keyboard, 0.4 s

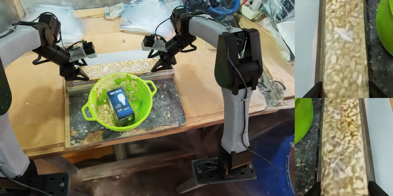R 53 659 521, -66 74 -13, -18 1 98, 65. L -203 650 465, 55 83 9, 21 -3 -98, 63. Camera 736, 4 88 48, 100 -5 0

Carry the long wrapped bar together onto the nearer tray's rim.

R> d1 w1 x18 L> d1 x15
